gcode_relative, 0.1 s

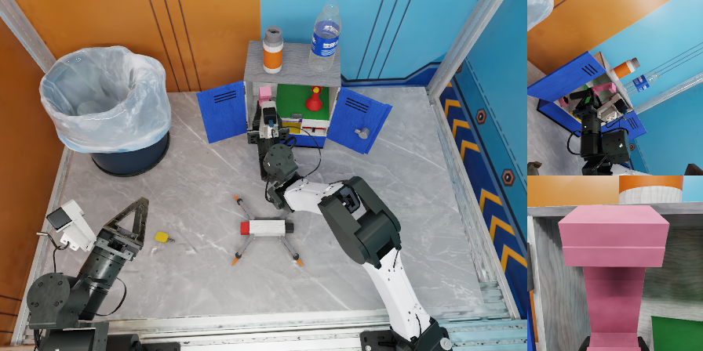R 559 -13 186, 97 6 23, 6 -100 0, 26. L 246 231 295, 90 -43 7, -27 -43 86, 93. Camera 2 18 860, 47 -3 -88, -5 -100 0

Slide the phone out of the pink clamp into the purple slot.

T1 G91 G1 X-0.1 Y-0.1 Z-2.3 A0.0 B0.0 C0.0 S15.6
T2 G91 G1 X0.0 Y0.0 Z0.0 A0.0 B0.0 C0.0 S92.5
